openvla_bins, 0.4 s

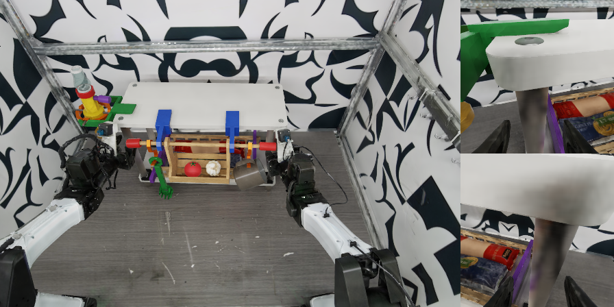R 143 -21 841, -18 -62 76, 97 -22 6, 54. L -317 -41 838, 24 -65 72, 97 19 -15, 55. Camera 889, -1 -63 -77

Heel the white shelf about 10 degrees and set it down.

136 151 104 125 128 128 150 116 151 104 122 126 127 149
